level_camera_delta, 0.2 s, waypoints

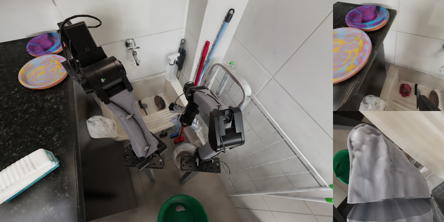R 126 770 384, -12 99 -11, 41 15 90, 46. L -252 349 381, -55 49 68, 78 0 63, 69. Camera 1055, 2 86 51, 100 -2 0

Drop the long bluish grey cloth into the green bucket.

R574499503511508493496 L500500500501500501501
